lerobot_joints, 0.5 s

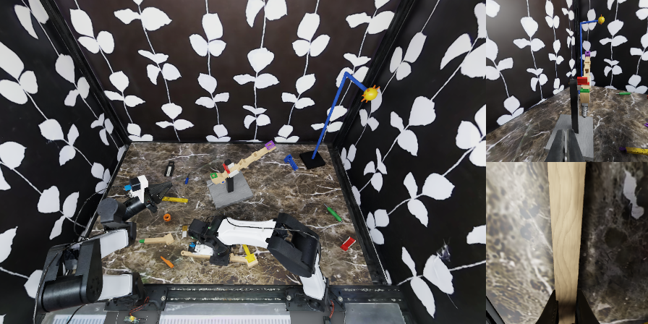R joints 67 112 76 -54 -1 -18, 134 20 19, -2 0 -100, 99 -10 -2, 16. L joints 10 77 20 75 64 -12, 310 209 240, 58 -81 12, -81 -59 -6, 3. Camera -118 -48 892, 64 -1 -77, 0 -100 1
{"right_j1.pos": 66.9, "right_j2.pos": 112.2, "right_j3.pos": 75.8, "right_j4.pos": -54.0, "right_j5.pos": -0.5, "right_j6.pos": -17.7, "right_grip.pos": 17, "left_j1.pos": 10.4, "left_j2.pos": 77.5, "left_j3.pos": 19.8, "left_j4.pos": 74.9, "left_j5.pos": 64.2, "left_j6.pos": -12.0, "left_grip.pos": 3}

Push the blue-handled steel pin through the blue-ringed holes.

{"right_j1.pos": 63.5, "right_j2.pos": 103.2, "right_j3.pos": 75.7, "right_j4.pos": -56.1, "right_j5.pos": -1.6, "right_j6.pos": -21.9, "right_grip.pos": 0, "left_j1.pos": 1.2, "left_j2.pos": 76.3, "left_j3.pos": 21.6, "left_j4.pos": 41.3, "left_j5.pos": 29.0, "left_j6.pos": 3.8, "left_grip.pos": 36}
